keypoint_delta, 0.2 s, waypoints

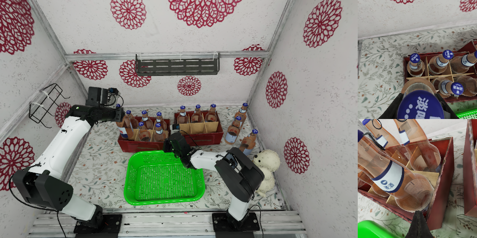R -78 730 496, -52 46 72, 84 44 32, 0. L -298 564 543, 11 72 69, 99 0 -16, 42. Camera 865, -1 74 67, 100 1 0

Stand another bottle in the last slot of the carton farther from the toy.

R502508499503511495504511495 L500509502459495513542495499
